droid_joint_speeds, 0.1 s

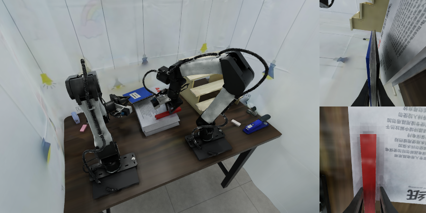R joints 29 74 49 -61 -9 -67, 169 -102 91, -2 17 -99, 99 11 0, 26. L joints 3 107 23 71 71 95, 313 86 112, 36 -93 -7, -15 2 -99, 12. Camera -376 142 678, 69 -24 -68, -34 -94 -1

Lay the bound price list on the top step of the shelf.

[0.00, 0.01, 0.00, 0.01, 0.00, 0.00, 0.77, 0.02, -0.40, -0.05, -0.62, 0.09, -1.21, 1.00]
